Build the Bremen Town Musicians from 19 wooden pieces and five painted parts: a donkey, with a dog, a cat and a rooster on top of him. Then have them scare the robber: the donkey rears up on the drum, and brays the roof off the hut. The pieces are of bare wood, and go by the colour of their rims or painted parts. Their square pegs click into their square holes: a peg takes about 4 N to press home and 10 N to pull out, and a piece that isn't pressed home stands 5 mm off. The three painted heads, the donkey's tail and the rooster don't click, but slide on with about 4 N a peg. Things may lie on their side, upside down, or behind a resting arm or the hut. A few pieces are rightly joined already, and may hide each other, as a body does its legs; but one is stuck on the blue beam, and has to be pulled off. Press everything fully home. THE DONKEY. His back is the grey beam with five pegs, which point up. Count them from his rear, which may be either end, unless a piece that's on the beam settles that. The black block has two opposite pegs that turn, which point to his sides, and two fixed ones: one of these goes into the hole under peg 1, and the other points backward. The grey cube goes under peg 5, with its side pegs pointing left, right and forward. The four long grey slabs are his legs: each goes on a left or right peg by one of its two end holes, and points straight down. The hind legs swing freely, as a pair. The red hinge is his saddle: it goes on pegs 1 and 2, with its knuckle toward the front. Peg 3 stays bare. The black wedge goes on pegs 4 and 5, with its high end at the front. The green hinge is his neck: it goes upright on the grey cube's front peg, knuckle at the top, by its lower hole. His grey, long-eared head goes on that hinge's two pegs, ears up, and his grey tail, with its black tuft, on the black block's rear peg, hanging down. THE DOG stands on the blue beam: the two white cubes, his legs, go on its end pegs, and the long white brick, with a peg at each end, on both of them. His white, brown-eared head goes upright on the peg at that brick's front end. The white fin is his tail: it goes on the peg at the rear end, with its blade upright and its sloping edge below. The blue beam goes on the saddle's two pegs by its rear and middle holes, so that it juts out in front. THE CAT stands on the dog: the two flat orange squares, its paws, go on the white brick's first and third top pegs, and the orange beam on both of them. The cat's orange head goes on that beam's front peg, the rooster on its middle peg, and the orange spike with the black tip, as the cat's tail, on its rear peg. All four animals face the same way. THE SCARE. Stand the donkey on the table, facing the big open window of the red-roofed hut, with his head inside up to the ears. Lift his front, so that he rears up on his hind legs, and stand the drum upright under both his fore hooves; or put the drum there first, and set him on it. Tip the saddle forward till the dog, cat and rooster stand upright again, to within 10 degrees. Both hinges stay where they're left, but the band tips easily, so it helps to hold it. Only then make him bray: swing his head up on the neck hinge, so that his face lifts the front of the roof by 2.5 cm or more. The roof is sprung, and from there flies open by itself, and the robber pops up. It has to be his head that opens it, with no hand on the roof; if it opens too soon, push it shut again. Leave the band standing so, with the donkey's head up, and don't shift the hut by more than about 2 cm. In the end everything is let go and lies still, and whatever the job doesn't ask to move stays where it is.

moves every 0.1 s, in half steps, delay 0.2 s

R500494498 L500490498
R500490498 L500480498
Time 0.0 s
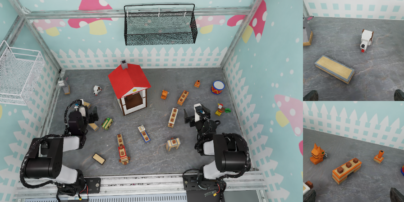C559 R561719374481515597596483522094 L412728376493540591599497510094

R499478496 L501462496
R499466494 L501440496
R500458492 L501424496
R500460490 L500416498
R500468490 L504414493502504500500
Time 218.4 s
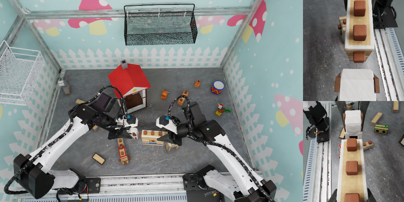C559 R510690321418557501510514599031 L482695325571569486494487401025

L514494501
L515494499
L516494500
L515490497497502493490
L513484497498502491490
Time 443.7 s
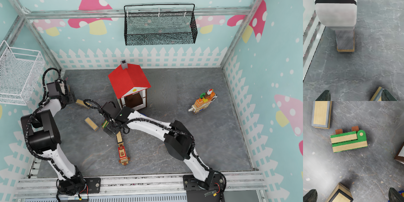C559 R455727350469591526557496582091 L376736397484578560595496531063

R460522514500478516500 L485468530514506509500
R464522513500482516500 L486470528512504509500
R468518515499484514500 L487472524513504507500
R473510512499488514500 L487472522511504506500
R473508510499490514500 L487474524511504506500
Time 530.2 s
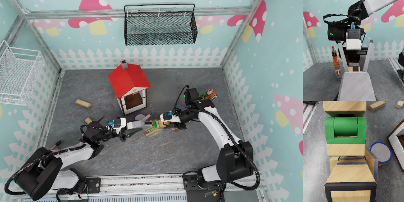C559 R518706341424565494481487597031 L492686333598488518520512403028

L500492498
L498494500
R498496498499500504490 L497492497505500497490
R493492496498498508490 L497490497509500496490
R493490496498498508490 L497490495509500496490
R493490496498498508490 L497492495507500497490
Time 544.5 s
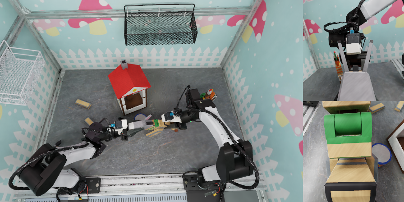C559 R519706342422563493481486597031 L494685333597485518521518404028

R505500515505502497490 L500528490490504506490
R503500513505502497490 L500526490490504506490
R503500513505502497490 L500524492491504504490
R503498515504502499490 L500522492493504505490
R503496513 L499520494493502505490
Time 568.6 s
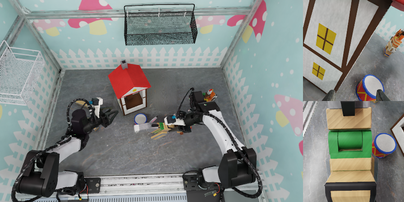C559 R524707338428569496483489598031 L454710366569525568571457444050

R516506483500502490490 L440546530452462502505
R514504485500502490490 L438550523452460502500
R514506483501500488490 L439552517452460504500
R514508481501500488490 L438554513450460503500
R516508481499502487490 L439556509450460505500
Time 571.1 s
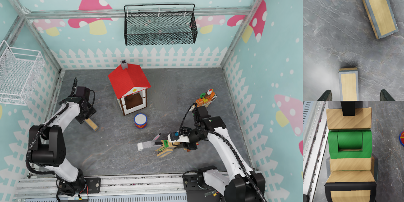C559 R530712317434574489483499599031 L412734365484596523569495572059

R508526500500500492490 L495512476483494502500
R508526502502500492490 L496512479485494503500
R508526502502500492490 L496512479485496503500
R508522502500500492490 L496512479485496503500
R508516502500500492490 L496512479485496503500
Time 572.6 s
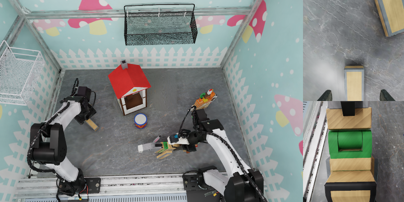C559 R530717317434574490483498599031 L411735363482597517567499574059

R505508497497500493490 L498498498
R503506497 L498500498
R503504497
R503504497
R503504497
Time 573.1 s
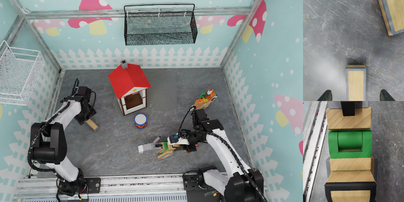C559 R531717318436576490483498599031 L411735362482597515567501575059

R503504497
R503504497
R503504497
R503504497
R501502496
R500502498
hold
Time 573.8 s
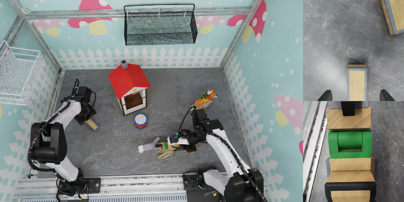C559 R531718317437577490483499599031 L411736362482597514566501575059

hold
hold
R500510500
R500520500
R500520500
R500524500
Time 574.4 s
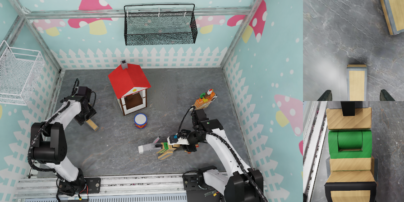C559 R531719317437577489483500599031 L411736362482597515566501575059

R499520504
R499522504
R499520506
R499520506
R499518506
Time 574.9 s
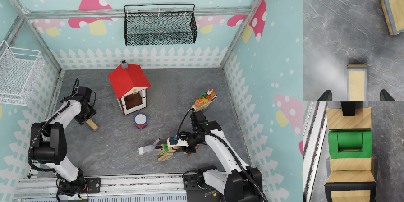C559 R531722316437577488483501599031 L411736362482597515566501575059

R499516506
R499514506
R499510506
R499508504
R500508502
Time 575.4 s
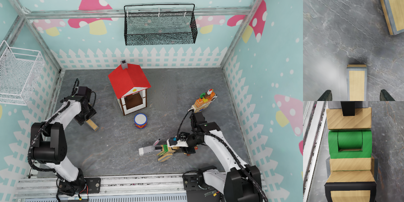C559 R531725316437577488483501599031 L411736362482597515566501575059

R500508502
R500508502
R500508502
R500508502
R500506500
R502506500
R502506500
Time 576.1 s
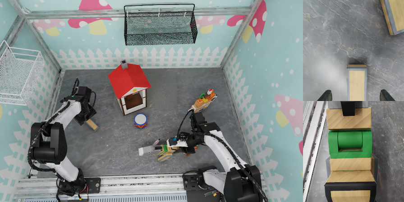C559 R531725317436576489483501599031 L411736362482597515566501575059

R502506500
R502506500500500498533
R502506500500502498533
R502506500500502498528
R502504498
R502502498
R502502498
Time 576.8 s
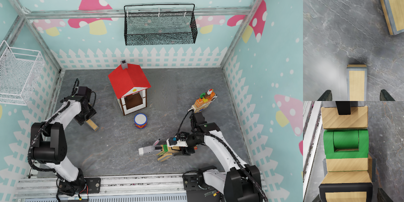C559 R531725317436576490484499599062 L411736362482597515566501575059

R503502497
R509494498
R516486500
R529472500
R536458504
R546446506498498498500
R551442501495500497500 L500498500
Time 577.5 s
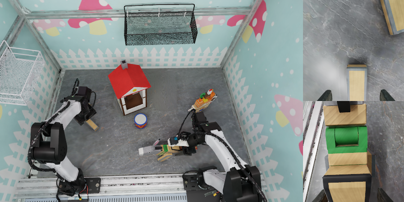C559 R533724318436576491485500599062 L411736362482597515566501575059

R546454496483510492500
R536470487474520488500 L500496500
R528484484467528484500
R527490488463538482500
R528492494463544482500 L500498498
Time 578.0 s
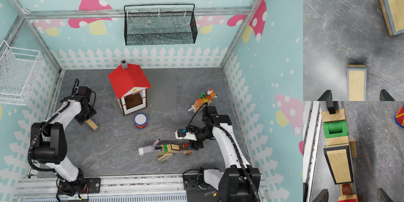C559 R540715321437577492495506600062 L411735362482597515566501575059

R527494498463546480500 L501496496
R525494499463548480500 L500496498
R525494499463550480500 L500496498
R525494499463550480500 L500496498
R525496499463552482500 L500496498
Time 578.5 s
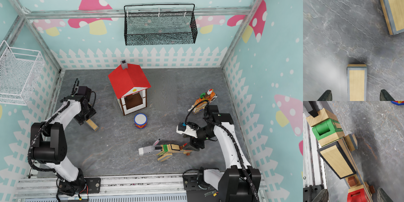C559 R543714322441581493522524595062 L411735362482597514566501575059

R525496499465552482500 L500496498
R525496499465552480500 L500494500
R524494501465552480500 L500494500
R524494501467552481500 L502492500
R522494501467552481500 L500494500
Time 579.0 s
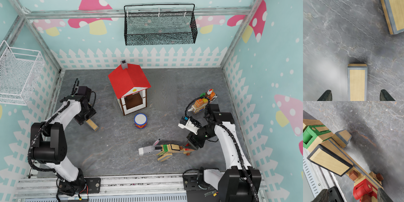C559 R545713322446584494551538577062 L411735362482597514566502575059

R523496499467552481500 L500494498
R522494501469552481500 L500494498
R522494501471554481500 L502494498
R522494501471554481500 L502492500
R522494501473554482500 L502492500
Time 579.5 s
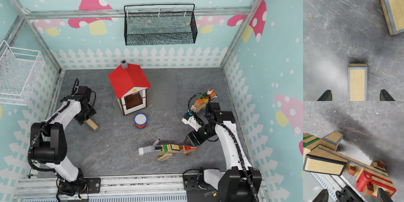C559 R547713323451587494572545553062 L411735362482597514566502575059

R522494501473554482500 L502492500
R520494500475554482500 L502492498
R520492500475554482500 L502492498
R520490500477552483500 L502492498
R520490500478552481500 L502490500
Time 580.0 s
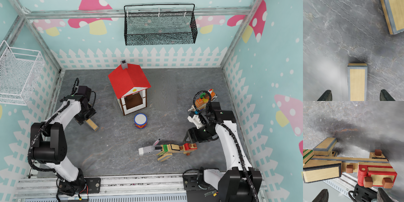C559 R550713323455589494587545519062 L411735362482597514566502575059

R520492500478552481500 L502490500
R518492500480554481500 L502490500
R518492500480554481500 L502490500
R518490500482554482500 L502488500
R520488500482554482500 L502488500
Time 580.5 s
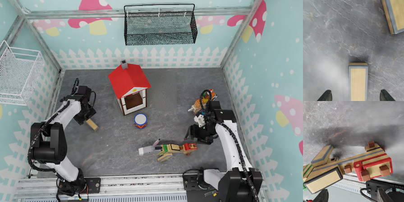C559 R551712323460592494591538483062 L411734361482597513566502575059

R520488500483554482500 L502488502
R520490500483554482500 L502488502
R519490498483554482500 L502488502
R519490498483554482500 L502488502
R521488498486556481500 L502488502
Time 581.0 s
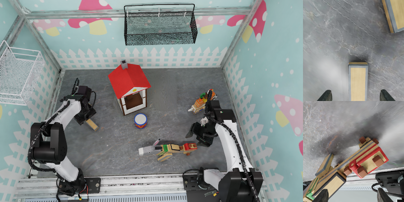C559 R553712323466594494581526447062 L411734361482597513566503575059

R521488498486556481500 L502486502
R521488498488556481500 L502488502
R521490498488556481500 L500486502
R519490498488556481500 L500486502
R519492498488556481500 L500488502
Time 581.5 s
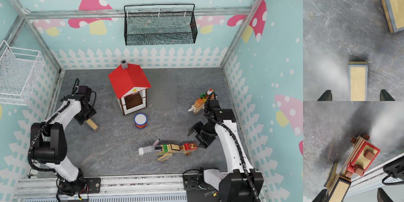C559 R554712323470595494562515423062 L412734361482598513566503575059

R519494496490556481500 L502486502
R521494496490556481500 L502488500
R519502496492548482500 L500490502
R515510495493540484500 L500494502
R513516495495530487500 L500496502
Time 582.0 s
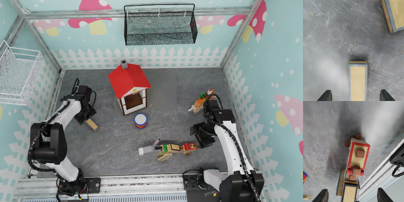C559 R555712322475597495534504406062 L412734361482598513566503575059

R513514497499522487500 L499496504
R512514501500512490500 L497502503
R512514503502506490500 L497508505
R510518502502504490500 L495514505
R510514502504502491500 L495514503
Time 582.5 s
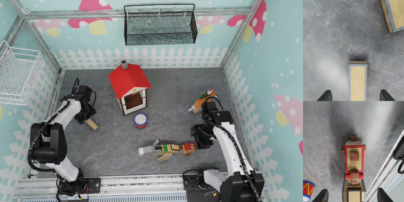C559 R555714321476597494519498402062 L412734361482597513566502575059

R512508503504500491500 L496516499
R514502503504500491500 L497516495
R514500503504500491500 L497516493
R512500501504500493500 L497516493
R512500501504500493500 L497516493
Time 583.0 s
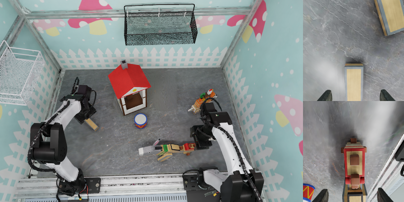C559 R555716322477597494518498402062 L412733363482597516566500575059

R513500499504498493500 L497514493
R513500499504498493500 L499512496
R513500499504498493500 L499512496
R513500499504498493500 L499510496
R513500499502498492500 L497510495
